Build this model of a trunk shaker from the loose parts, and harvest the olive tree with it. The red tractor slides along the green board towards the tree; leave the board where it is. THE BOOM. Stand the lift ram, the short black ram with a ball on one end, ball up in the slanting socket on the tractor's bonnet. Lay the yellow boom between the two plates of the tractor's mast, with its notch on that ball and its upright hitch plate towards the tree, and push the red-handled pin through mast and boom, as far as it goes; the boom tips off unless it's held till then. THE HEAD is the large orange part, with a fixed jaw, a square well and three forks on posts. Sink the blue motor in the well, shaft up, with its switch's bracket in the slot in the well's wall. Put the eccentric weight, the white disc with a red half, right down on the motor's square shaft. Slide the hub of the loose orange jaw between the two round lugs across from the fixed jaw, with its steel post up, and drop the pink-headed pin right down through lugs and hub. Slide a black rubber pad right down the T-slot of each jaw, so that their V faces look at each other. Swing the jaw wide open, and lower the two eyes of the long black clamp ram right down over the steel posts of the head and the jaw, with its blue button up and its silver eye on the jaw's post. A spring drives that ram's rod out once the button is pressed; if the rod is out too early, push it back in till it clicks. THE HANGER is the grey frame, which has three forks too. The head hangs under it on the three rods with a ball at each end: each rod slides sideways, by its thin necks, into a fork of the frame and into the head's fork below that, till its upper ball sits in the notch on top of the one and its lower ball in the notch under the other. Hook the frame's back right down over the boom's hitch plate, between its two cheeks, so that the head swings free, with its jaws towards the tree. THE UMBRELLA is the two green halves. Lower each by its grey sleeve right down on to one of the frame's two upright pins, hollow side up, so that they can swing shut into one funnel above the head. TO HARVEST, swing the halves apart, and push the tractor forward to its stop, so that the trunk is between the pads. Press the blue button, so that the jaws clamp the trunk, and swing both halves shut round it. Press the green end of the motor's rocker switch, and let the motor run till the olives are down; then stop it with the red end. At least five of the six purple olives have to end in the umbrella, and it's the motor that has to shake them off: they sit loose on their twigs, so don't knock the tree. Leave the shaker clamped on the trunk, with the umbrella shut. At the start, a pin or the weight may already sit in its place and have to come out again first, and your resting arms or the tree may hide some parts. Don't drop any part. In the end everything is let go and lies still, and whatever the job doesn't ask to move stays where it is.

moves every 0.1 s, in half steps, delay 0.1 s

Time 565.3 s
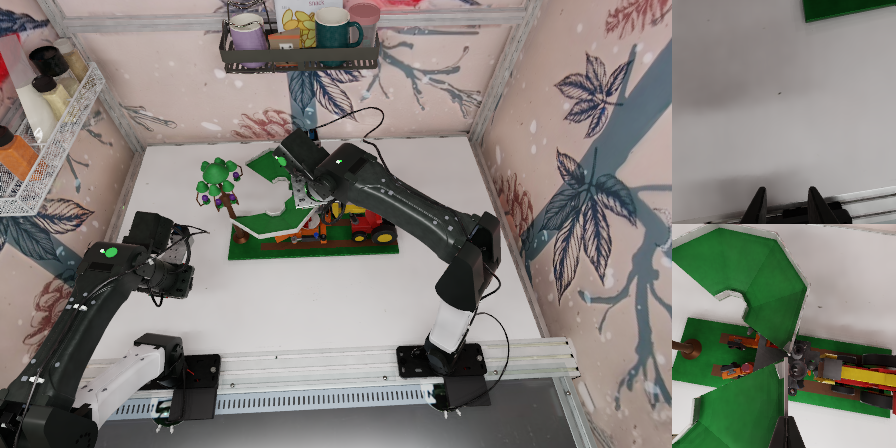C557 R488662379488580558598500520002 L415691333502596526599501489027

R508500502504508498499
R508500502504506498499
R506500500504506498499
R508498500504506498499
R508498500504506500499
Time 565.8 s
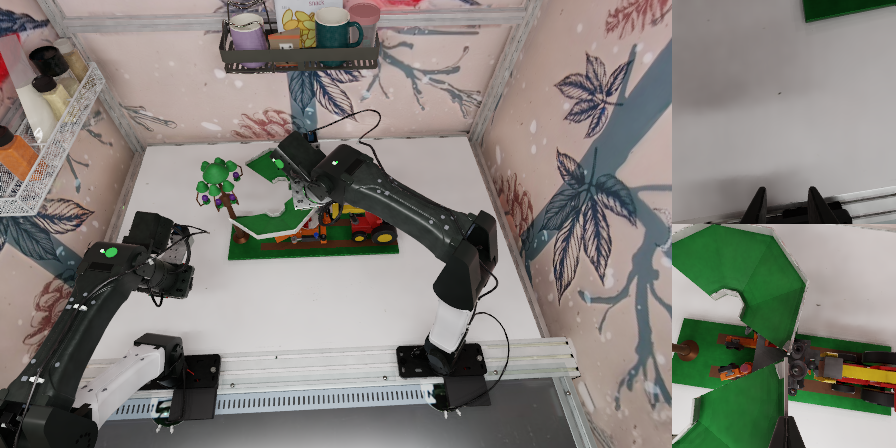C557 R488662380489580559598500519002 L415691333502596526599501489027

R508498500504506500499
R508498500504506498499
R508498500
R506498500
R506500500
hold
